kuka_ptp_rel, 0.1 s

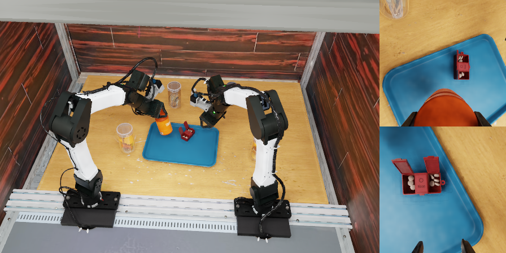R joints 26 101 71 -38 -13 -28, 342 -97 99, 22 35 -91, 84 -54 0, 37. L joints -26 89 62 -28 18 -7, 337 91 149, 36 -51 -78, -48 -82 32, 52. Camera -606 -72 1093, 68 3 -73, 5 -100 1

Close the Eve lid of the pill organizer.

R: PTP_REL {A1 0.06, A2 -0.11, A3 -0.06, A4 0.07, A5 0.13, A6 0.11}
R: GRIP(36.0)
L: PTP_REL {A1 -2.03, A2 -0.48, A3 -1.80, A4 1.42, A5 -3.20, A6 1.18}
L: GRIP(42.3)
